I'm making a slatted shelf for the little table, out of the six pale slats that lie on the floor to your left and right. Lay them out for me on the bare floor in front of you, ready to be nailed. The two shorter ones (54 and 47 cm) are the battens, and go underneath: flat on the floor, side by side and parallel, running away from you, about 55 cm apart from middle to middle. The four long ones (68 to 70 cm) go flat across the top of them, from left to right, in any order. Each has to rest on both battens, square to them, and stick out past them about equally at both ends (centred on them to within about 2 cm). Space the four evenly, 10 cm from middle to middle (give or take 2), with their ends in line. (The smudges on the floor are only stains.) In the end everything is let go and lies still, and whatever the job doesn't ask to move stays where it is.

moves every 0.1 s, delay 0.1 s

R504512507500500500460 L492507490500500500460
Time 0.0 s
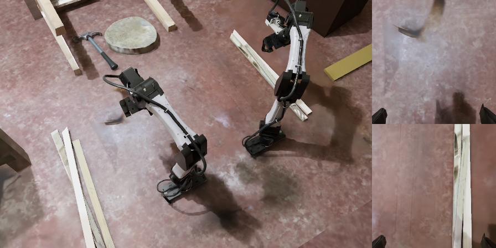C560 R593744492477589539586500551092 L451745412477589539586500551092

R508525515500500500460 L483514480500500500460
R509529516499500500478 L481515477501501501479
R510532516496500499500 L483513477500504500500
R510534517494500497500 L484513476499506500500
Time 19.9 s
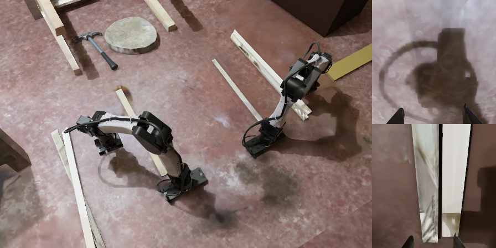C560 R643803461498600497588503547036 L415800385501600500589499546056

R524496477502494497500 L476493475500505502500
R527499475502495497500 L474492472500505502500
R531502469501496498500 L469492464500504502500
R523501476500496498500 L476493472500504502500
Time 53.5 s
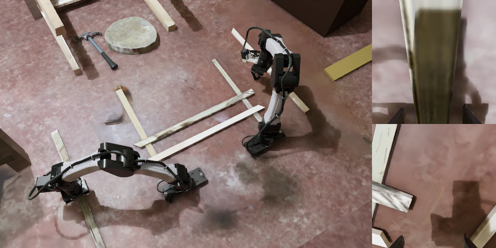C560 R593799495500600504564497577055 L384819343501600500587499550056

R534513517497518500500
R534514517496518500500 L499500500500500500460
R536515518496519500500 L499499500500500500460
R534516517496518500500 L499499500500500500466
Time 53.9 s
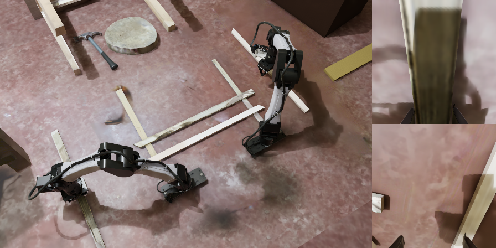C560 R603799501501600504575497566055 L384819343501600500587499550033

R534523515496514500500 L499499500500500501470
R534528516496510500500 L498499500500500501470
R534531515496508500500 L500499501500500500470
R528538511496505500500 L495495500500500502490
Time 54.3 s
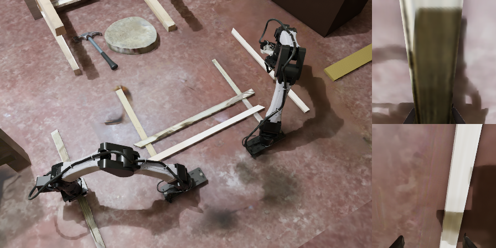C560 R613803507501600502584498555055 L384819343501600500587499550032

R522544508497503499500 L491491499500500503490
R514536503 L491491499500500503490
R509526496496500500500 L492486500500500503490
R507519493496500500500 L496481501
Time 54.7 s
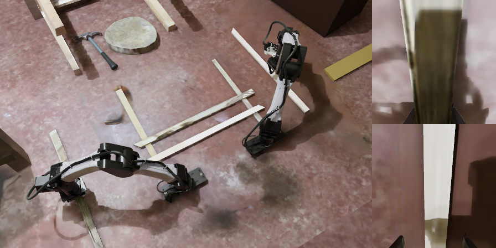C560 R618810512501600503586498551055 L383819342499600500587501550032

R506518493496500500500 L499474501
R506518492495500500500 L500471501
R505518492495500500500 L499469501
R505517492495500500500 L497470501500500504490
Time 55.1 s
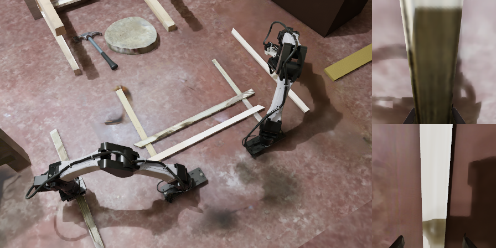C560 R619812511501600503586498551055 L384816343503600500586498550032

R503512493496499500500 L497468501500500505490
R501506496 L497468501500500505490
R501502499 L498468501500500505490
L497466501499500506490
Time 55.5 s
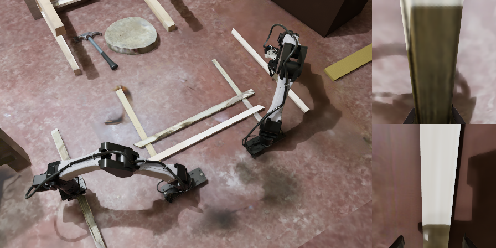C560 R619815510500600500586500552055 L386814343505600500586495550032

L497466501499500507490
L498464501499500507490
L498465501500500506490
L498469501500500506490
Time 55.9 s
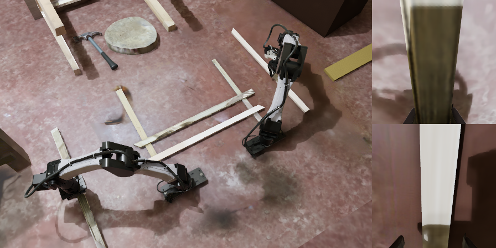C560 R619815510500600499586500552055 L387812343506600500586495550032

L495473500499500507490
L495474500499500507490
L496474500499500507490
L495474501499500507490
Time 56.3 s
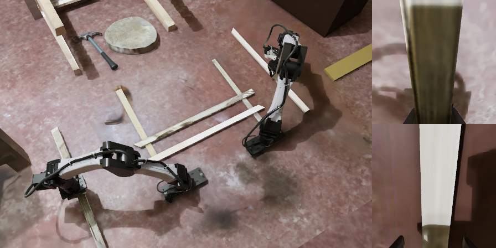C560 R619815510500600499586500552055 L387810343506600500586495550032

L496478501500500506490
L498487501500500503490
L500496501
hold
